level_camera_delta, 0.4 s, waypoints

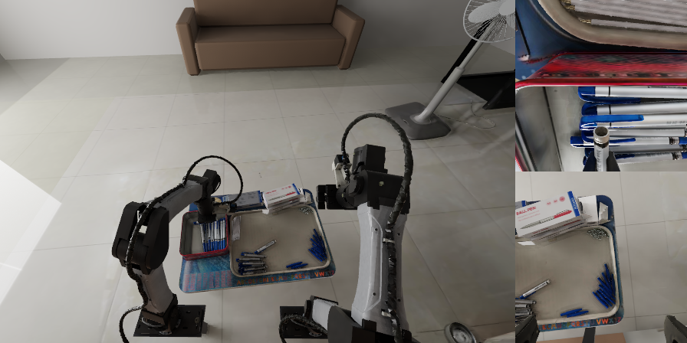R 230 512 325, 0 88 48, 100 0 0, 93. L -191 771 388, -1 100 0, 16 0 -99, 8. Camera 824, 0 76 64, 100 -1 0

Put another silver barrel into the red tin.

R500500500 L500506497499500500513
